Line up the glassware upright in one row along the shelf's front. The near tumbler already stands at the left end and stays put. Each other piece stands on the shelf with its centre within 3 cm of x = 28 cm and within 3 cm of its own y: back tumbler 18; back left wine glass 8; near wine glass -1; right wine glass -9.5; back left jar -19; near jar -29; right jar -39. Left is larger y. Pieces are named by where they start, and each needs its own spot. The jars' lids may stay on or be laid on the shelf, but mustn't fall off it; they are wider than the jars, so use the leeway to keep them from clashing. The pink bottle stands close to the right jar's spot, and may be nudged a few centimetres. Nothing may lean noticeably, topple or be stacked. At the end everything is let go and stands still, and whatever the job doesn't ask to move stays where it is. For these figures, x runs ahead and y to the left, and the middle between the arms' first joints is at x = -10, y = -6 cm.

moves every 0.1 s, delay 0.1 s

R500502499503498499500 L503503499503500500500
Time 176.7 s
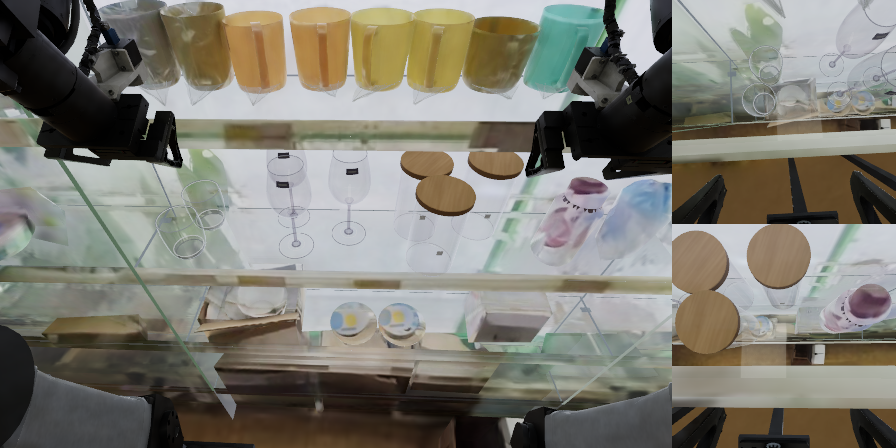C544 R572567339501589545600502495093 L436564345502587548600501493093

R500504499507496498500 L505505498506501499500
R500506498513496498500 L509508495512502499500
R501502498520496498500 L513506495518503498500
R502500501526497498500 L518506497523505497500
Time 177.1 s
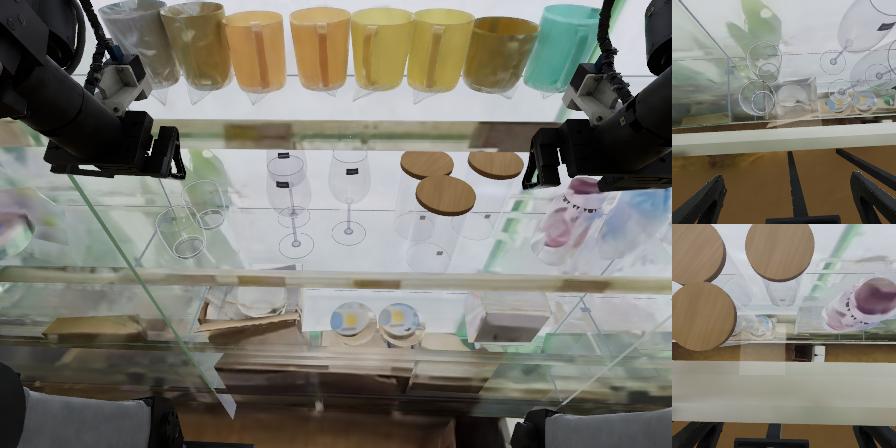C544 R571571337501588548600501496093 L437569343503586551600501493093

R502499505530496498500 L520505502527506497500
R501500509531495498500 L522505506528507496500
R501499512532495498500 L522504509529508495500
R501499514532494498500 L522503512529508495500
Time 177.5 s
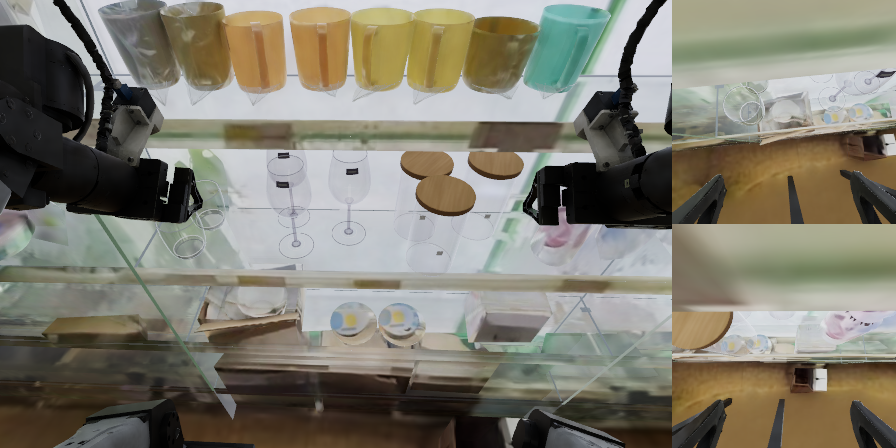C544 R572577334501575566600502496093 L442576339507574567599501488093

R501498515533494498500 L523503512529509494500
R501501519533493497500 L526504514529510494500
R501503521534492497500 L527505515530510493500
R501506528532491497500 L527503516528510493500
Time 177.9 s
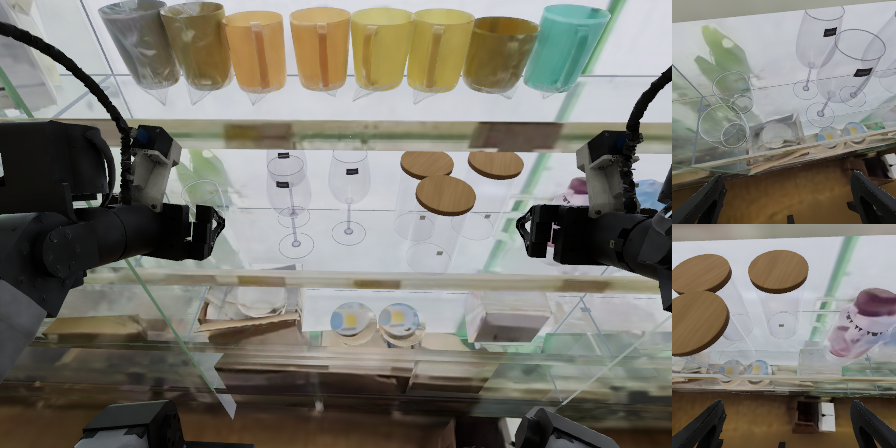C544 R573586335499556583600503499093 L449584339516556581598501480093

R502505532531491497500 L526500517527510493500
R501500532528492497500 L522494516524508493500
R502496535525493497500 L523494517524508493500
R503494539523493497500 L523494518523508493500
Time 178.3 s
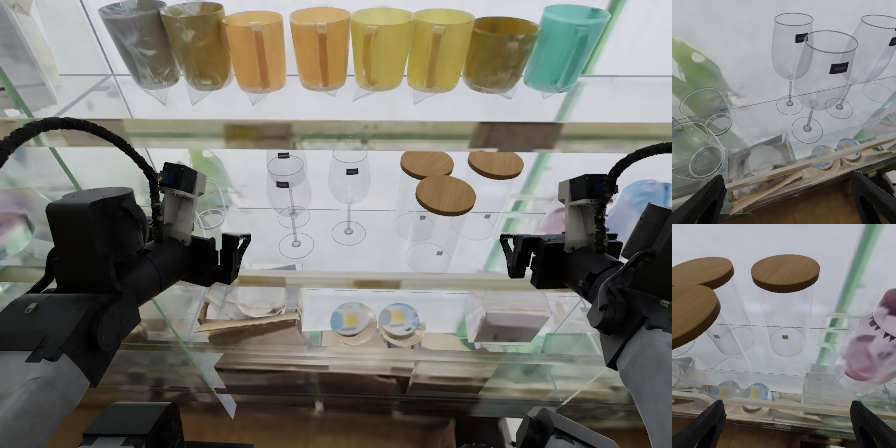C544 R573598343493538592600504506093 L456593343528538588595500470093

R502495541521493497500 L524497518523509493500
R500494540519493497500 L524495520521508493500
R498487536518494496500 L523490520521507493500
R498478532518495495500 L520483519520506493500
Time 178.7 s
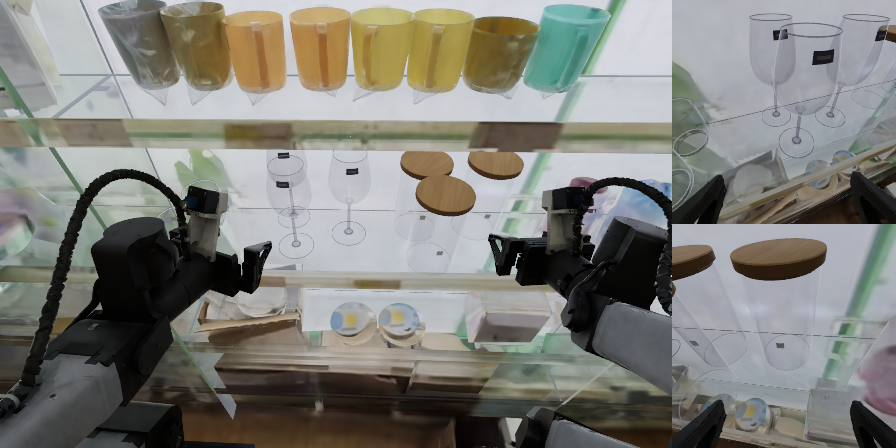C544 R574607353488533594599506510093 L463601347535529589593499463093

R498478527516496496500 L516478517520505494500
R499479522513497497500 L511475513518503494500
R500478520511497497500 L511474511517503495500
R499478518510498497500 L509477509514503496500
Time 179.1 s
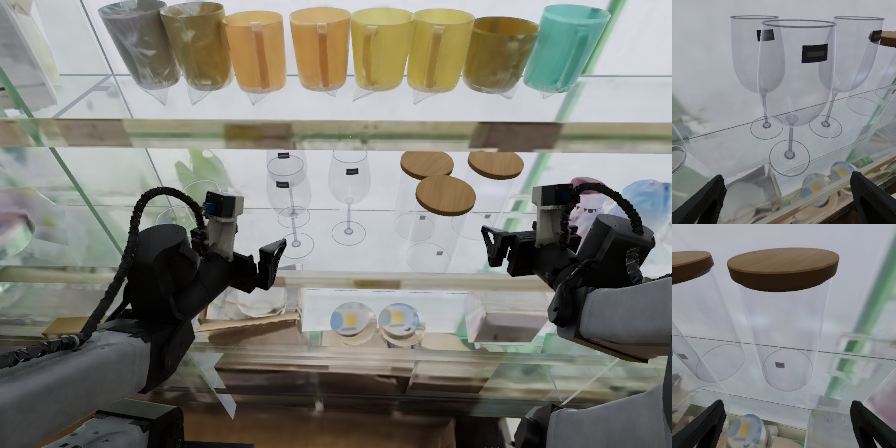C544 R574608360485526596599503514093 L467603352540519590591499459093

R499482517508498498500 L508482508511502497500
R498486515506498499500 L507485506509502497500
R500489515505499499500 L508487506508502497500
R500488515505499499500 L507489506507501497500
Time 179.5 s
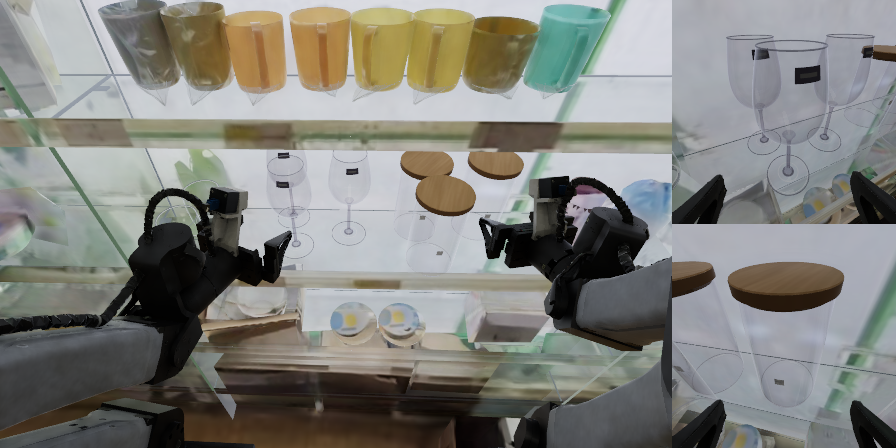C544 R574607363484523596599502516093 L469602355542515590591499458093

R500489513505499499500 L506489506507501497500
R501489510505500499500 L504487504506501498500
R501488508505500499500 L502486502506500498500
R501488507505500499500 L502486501506500498500
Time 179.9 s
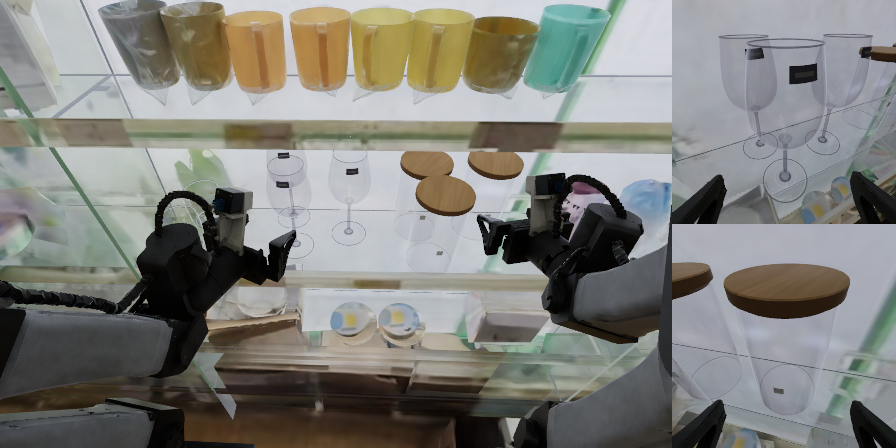C544 R573607365483523596598501517093 L471602356543513589590499457093

R501488506504500500500 L502487501505500498500
R501489506504500500500 L501489501504500498500
R501489506504500500500 L500492501503500499500
R501491505503500500500 L500494501
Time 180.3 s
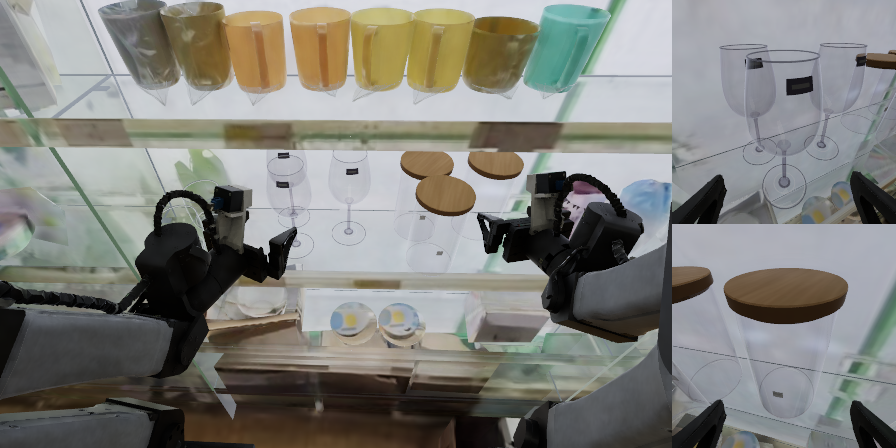C544 R573606366483521596598501517093 L471600356544510589590499456093

R500495503 L500495501
R500498501 L500497501
L500498501
hold
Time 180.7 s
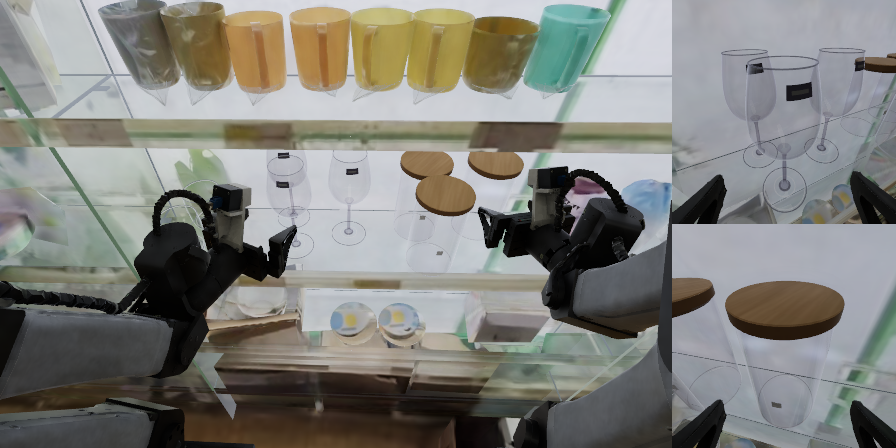C544 R574604367483519597598501517093 L471599356544509590590500456093

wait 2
R498500507
R497499514501501499500
R495499523500500500500
R496499527
R498499528
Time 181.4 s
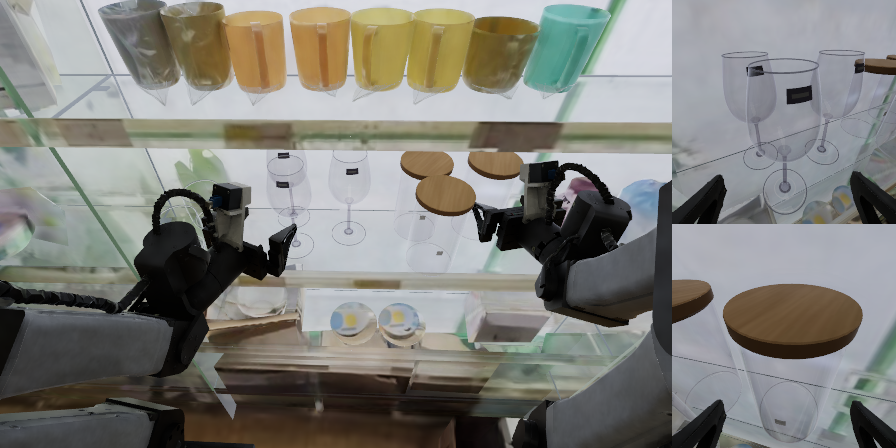C544 R572604372481519596598501519093 L471599356544508590590500456093

R498501527500500500500
R498502524499499500500
R498502522
R498502516499499500500
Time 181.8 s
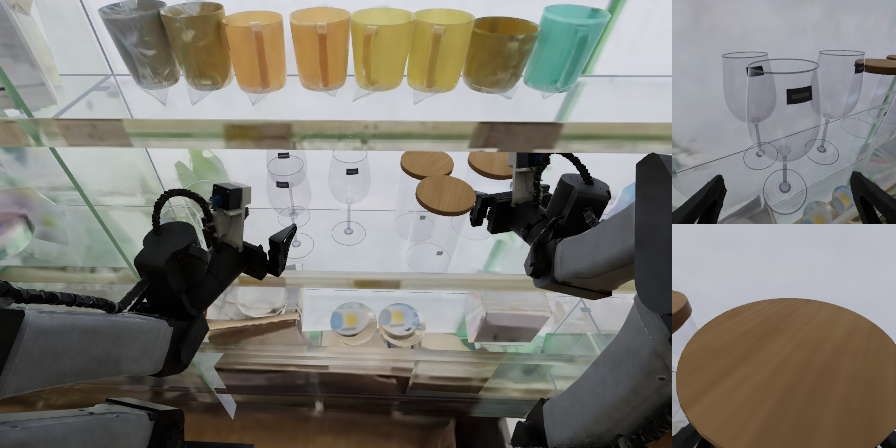C544 R570604381480518596598500520093 L471599356544508590590500456093

R498505511
R499507505497500501500
R500507502497500501500
R500506500497500501483
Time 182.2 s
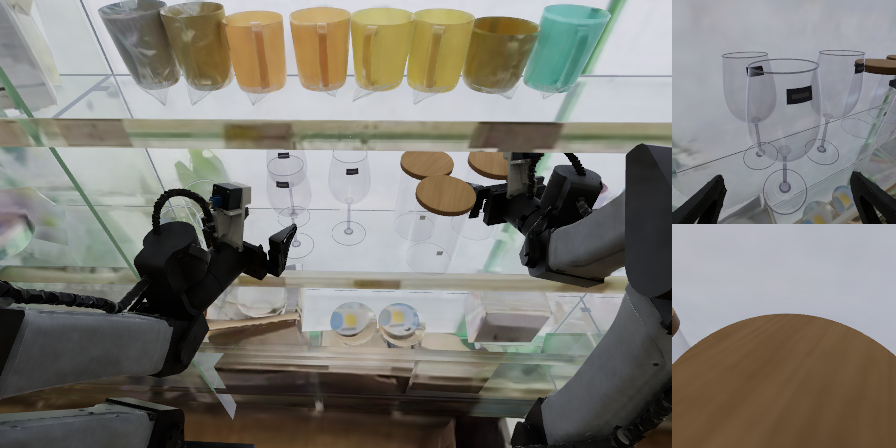C544 R570603385479518596598500522093 L471599356544508590590500456093

R500506499497500501483
R500507499497500501488
R500507499497500501488
R500507499497500501488
R501501499499500500490
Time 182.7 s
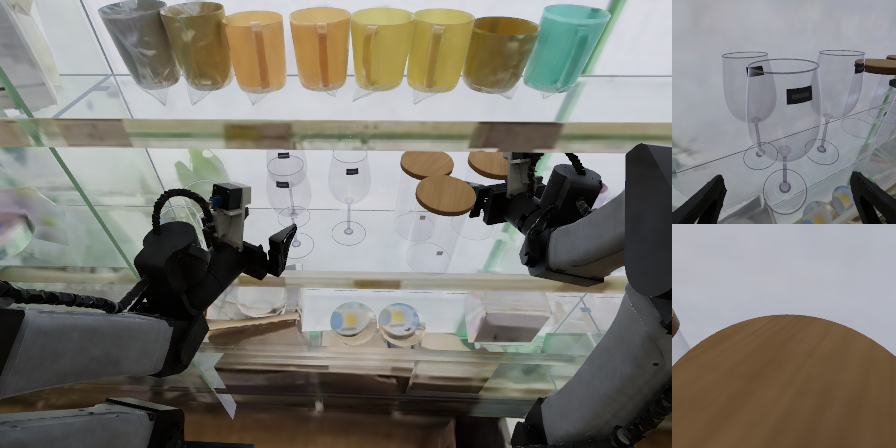C544 R570603385479518596598500522089 L471599356544508590590500456093

R501494498501500500490
R501488497502500499490
R502482496503500499490
R505483488503503499490
R507483481504506499490
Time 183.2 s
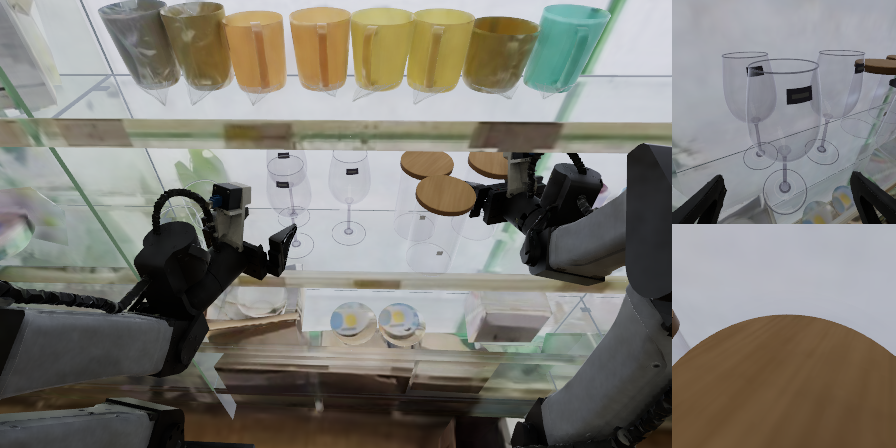C544 R570603385479519596598501521089 L471599356544508590590500456093

R511483470505510499490
R515483464506513499490
R519483461506518499490
R522483463506521499490
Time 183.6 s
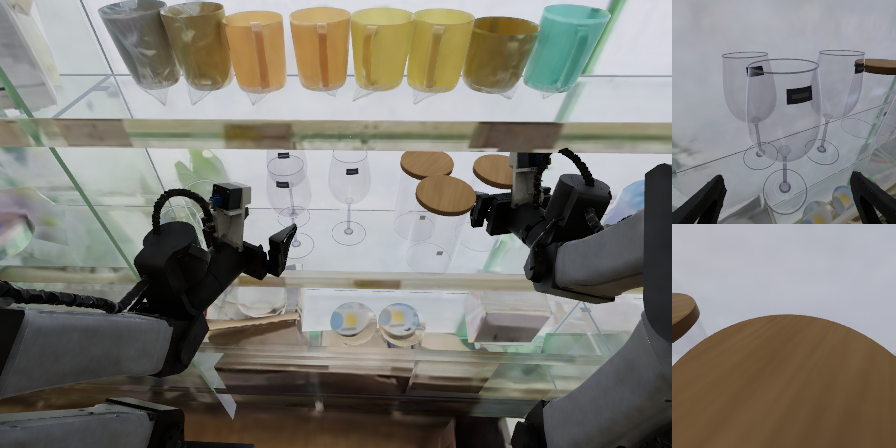C544 R570603376486520597599501514089 L471599356544508590590500456093

R519482474507518499490
R517482481507520499490
R516482485507522499490
R515482485507525499490
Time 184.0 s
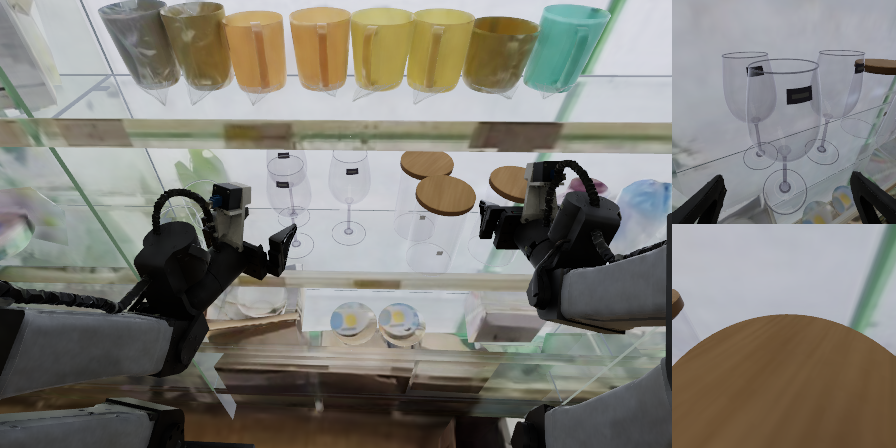C544 R575603368503521598600501496089 L471599356544508590590500456093

R517482487507528499490
R521483490507529500490
R524484491507531500490
R527484491507531500490
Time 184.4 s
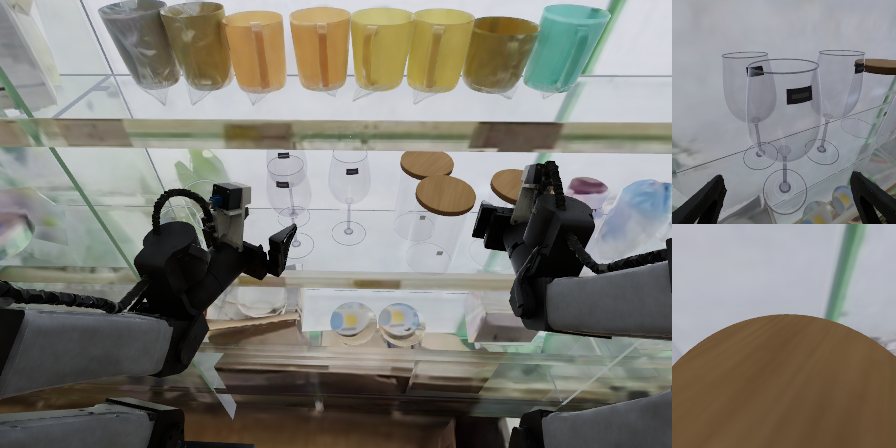C544 R576603365524522595597500476089 L471599356544508590590500456093

R527484492507530500490
R523484495507523500490
R522485496506522500490
R520485496506522500490
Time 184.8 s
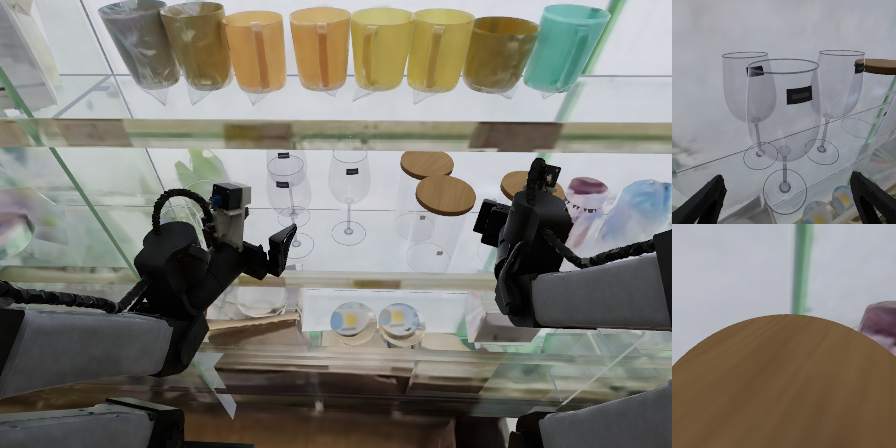C544 R580603364545521587589500454089 L471599356544508590590500456093

R515485497506518500490
R514486497506517499490
R515486496506517499490
R512486498506514499490
